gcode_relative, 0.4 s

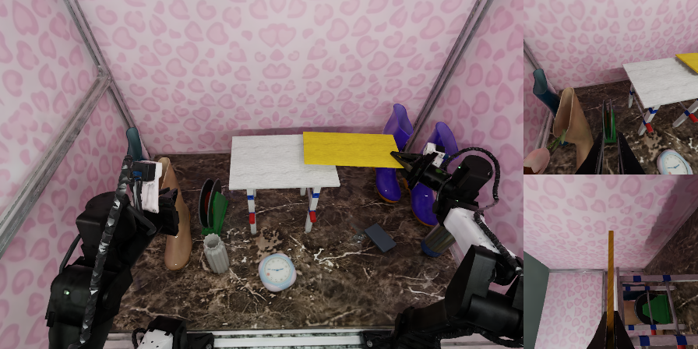R 415 -317 315, 75 66 -2, -3 1 -100, 5. L 229 256 416, 92 -19 -34, -20 -98 -1, 15. Camera -119 55 892, 64 1 -77, -1 -100 -2

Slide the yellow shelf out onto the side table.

T1 G91 G1 X-0.3 Y85.7 Z-1.5 A0.0 B-0.1 C2.8 S0.0
T2 G91 G1 X0.0 Y0.0 Z0.0 A0.0 B0.0 C0.0 S15.5
